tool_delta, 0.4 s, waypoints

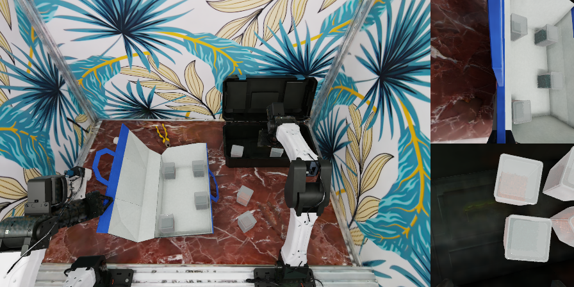R 253 758 603, 16 90 41, 98 -9 -19, 76. L -315 639 286, 34 73 60, 88 -47 7, 5. Camera 884, 1 78 62, 100 -1 0

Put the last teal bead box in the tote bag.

R508522519490497507499 L500500500500499501495
